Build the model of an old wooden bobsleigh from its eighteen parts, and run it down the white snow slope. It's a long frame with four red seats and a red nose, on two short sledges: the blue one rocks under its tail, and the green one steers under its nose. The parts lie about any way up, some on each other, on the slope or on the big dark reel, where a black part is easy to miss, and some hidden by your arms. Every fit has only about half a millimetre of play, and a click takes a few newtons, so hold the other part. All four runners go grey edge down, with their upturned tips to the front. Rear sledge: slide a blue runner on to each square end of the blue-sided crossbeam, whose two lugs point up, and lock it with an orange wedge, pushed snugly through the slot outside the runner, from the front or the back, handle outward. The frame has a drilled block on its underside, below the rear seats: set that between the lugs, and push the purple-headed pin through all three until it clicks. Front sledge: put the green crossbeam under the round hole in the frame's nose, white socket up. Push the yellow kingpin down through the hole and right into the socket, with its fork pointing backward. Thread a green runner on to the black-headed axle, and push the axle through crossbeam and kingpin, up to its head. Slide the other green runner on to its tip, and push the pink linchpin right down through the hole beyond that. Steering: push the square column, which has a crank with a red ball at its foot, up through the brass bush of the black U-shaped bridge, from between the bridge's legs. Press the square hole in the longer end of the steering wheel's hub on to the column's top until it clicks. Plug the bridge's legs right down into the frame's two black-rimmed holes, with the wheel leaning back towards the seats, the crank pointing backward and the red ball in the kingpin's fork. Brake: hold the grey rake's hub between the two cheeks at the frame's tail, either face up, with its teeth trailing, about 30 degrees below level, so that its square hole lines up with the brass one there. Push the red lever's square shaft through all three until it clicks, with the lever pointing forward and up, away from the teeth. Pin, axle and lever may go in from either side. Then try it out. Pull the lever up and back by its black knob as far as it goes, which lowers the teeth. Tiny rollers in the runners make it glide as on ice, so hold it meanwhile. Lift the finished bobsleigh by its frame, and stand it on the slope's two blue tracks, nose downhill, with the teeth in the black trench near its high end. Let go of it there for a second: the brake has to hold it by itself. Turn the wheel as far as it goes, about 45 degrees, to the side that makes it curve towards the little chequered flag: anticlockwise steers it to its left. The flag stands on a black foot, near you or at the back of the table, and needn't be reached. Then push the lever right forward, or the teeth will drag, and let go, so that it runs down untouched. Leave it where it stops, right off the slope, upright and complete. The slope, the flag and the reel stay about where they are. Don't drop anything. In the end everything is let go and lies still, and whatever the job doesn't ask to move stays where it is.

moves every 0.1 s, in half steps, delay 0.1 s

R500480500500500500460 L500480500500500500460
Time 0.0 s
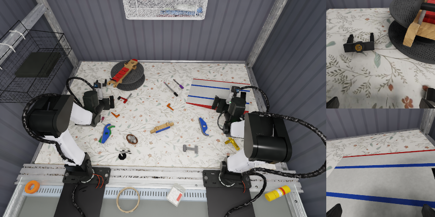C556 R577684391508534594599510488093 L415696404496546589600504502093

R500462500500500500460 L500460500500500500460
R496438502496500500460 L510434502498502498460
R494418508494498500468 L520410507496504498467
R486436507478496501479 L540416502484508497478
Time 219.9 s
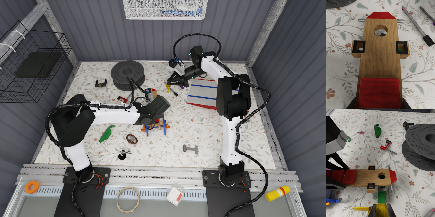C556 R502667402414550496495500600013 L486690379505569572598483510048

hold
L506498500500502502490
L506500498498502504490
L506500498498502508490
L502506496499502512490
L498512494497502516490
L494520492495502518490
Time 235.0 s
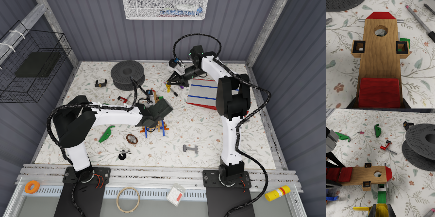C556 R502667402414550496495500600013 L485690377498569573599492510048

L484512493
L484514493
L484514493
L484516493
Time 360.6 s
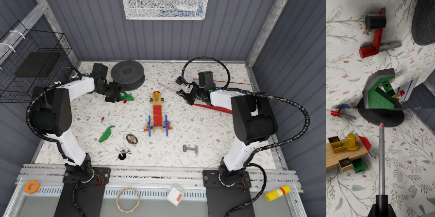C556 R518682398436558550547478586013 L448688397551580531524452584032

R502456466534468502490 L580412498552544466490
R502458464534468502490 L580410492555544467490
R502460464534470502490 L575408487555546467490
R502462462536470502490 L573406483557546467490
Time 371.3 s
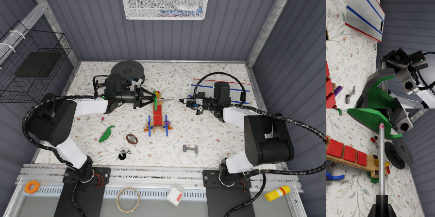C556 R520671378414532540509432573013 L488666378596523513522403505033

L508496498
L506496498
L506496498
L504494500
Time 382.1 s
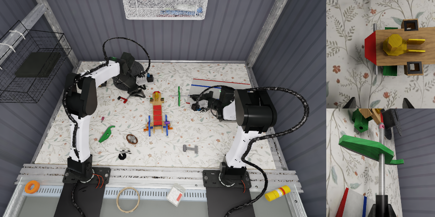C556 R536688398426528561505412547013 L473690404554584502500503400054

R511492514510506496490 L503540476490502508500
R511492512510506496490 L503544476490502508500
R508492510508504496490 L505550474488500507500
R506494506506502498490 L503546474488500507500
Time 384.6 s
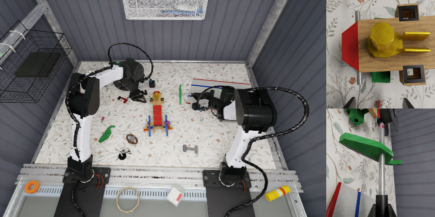C556 R538687400429527565504409542013 L474697401551586498498499400054

L518514497496500500493
L520516497
L518522499
L516522503
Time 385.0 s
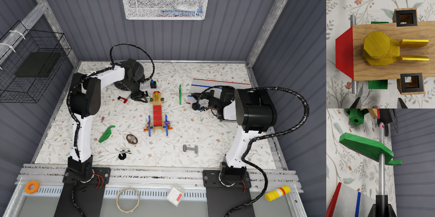C556 R538687400429527565504409542013 L475698400550586497498498400042

L512516503
L512518503
L512520501
L512522499
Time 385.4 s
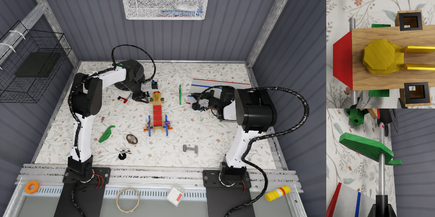C556 R538687400428527565504409542013 L477700400551586497498498400042

L512526499
L512528497
L508526498
L506522496
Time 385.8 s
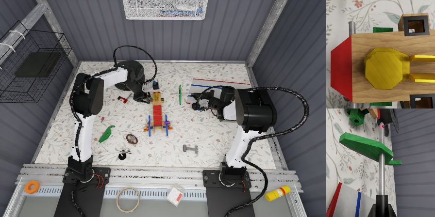C556 R538687400428527564504409542013 L478701401551586498498499400042

L504518496
L502518496
L502518494
L502518494
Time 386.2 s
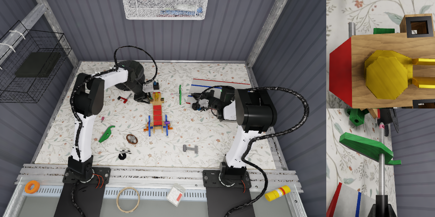C556 R538687400428527564504409542013 L479702401551586498499499400042

L502516494
L502508498
hold
hold
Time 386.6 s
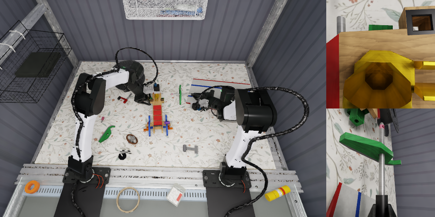C556 R538687400428527564504409542013 L479704400550586497498497400042

hold
L500498502500500500460
L500498500500500500460
L500498502500500500480
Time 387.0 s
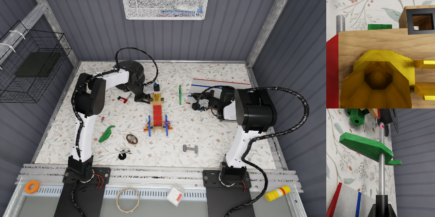C556 R538687400428527564504409542013 L479704400550586497498497400021

L500498502500500500479
L500498500500500500479
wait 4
L500494502504500500490
L498490502508500502490
L498482504512500501490
L498476506516500501490
L498466506524500501490
L498456508528500501490
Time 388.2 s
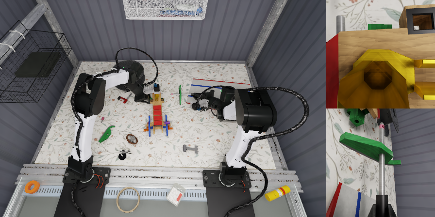C556 R538687400428527564504409542013 L479704400550587499498499400021

L498444508532500501490
L501436516536500500490
L503430520540500498490
L503428522542500498490
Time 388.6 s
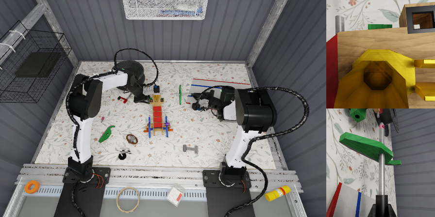C556 R538687400428527564504409542013 L478701398548588506498508400021

L503430520542500498490
L505432518540500496490
L505436518538500496490
L505440518534500496490
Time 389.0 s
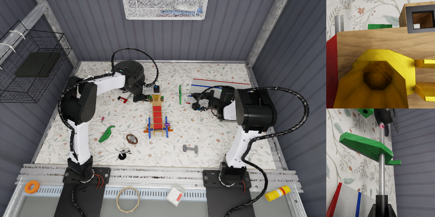C556 R538687400428527564504409542013 L478696398547587517498520402021

L505448520528500497490
L505456520524500495490
L503460518520500495490
L503460516518502495490
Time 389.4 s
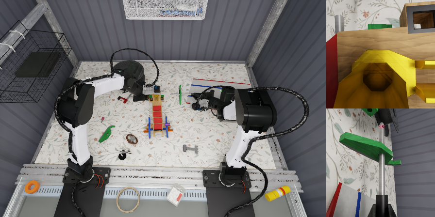C556 R538687400428527564504409542013 L479694399546586522498526403021

L503460516518502495490
L503460516518502495490
L505464514516502495490
L505472512512502495490
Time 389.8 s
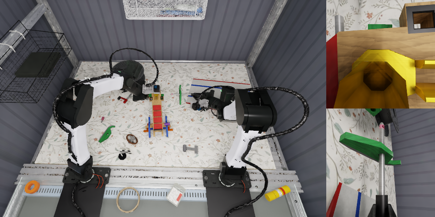C556 R538687400428527564504409542013 L478692399546585524498528404021

L504486506506500496490
hold
hold
hold
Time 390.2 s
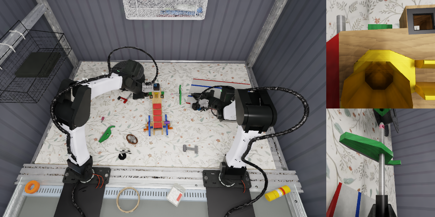C556 R538687400428527564504409542013 L479689401548583529498534406021

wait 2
R496500496
R492500494
R484500495
R482500495
R478500497
R476500497
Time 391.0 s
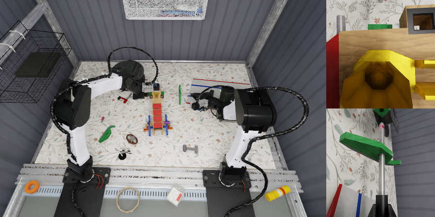C556 R537687399428527564504410543013 L479689401548583529498534406021

R482498497
R484498499
R484498499
R484498497
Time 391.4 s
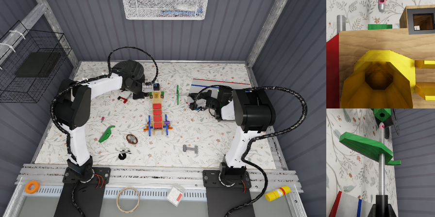C556 R534687399428527564504410543013 L479689401548583529498534406021

R488498497
R494498498
R496498496
R496500496
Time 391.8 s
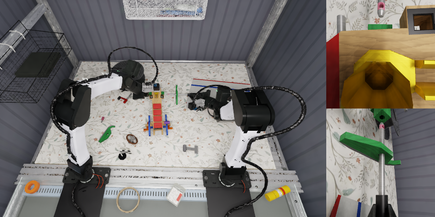C556 R533687400428528564504410543013 L479689401548583529498534406021

R496500496
R496498498
R498496500
hold
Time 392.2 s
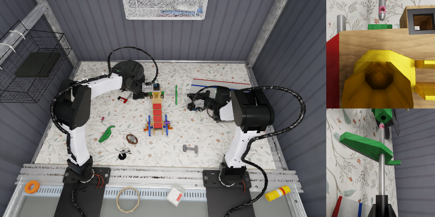C556 R532687399429527565504410543013 L479689401548583528498533406021

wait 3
R498496502500498500490
R496494504500496500490
R492494504
R490494504
R488494505
R488494505
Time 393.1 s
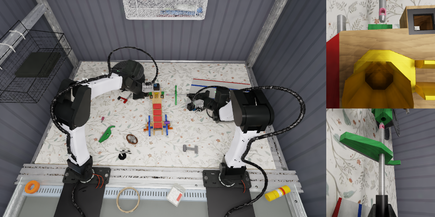C556 R531687399429527564504409542013 L479689401549583528498533406021

R492494506
R494494508
R498494508
R498494508
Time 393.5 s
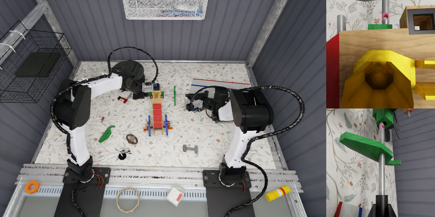C556 R530687399428527564503409542013 L479689401549583528498533406021

R500494508
R500494508
R500494508
R500496506
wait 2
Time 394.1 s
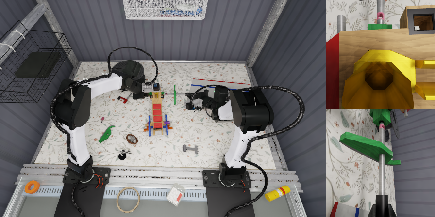C556 R530686400428527564503409542013 L479689401549583528498533406021

hold
hold
hold
hold
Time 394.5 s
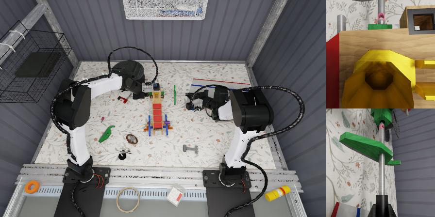C556 R530687400428528564503410543013 L479689401549583528498533406021

hold
hold
hold
hold
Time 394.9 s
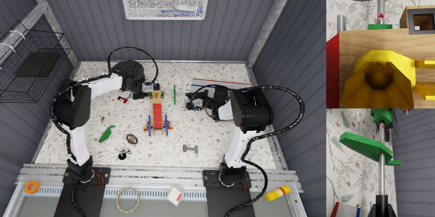C556 R530687400428528564503410543013 L479689401549583528498533406021

hold
hold
hold
R500496500
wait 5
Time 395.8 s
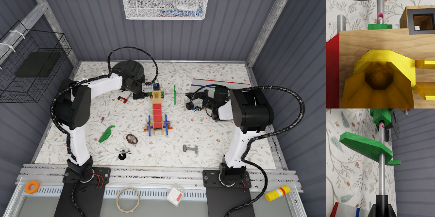C556 R530686400428527564503409542013 L479689401549583528498533406021

hold
hold
hold
hold
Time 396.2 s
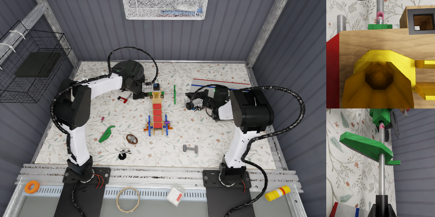C556 R530686400428527564503409542013 L479689401549583528498533406021

hold
hold
hold
hold
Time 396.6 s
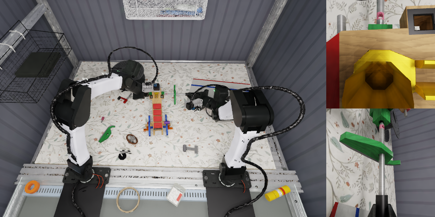C556 R530686400428527564503410542013 L479689401549583528498533406021

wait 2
R498500500
hold
R496500500
R496500500
R494500500
R494500500
R492500500
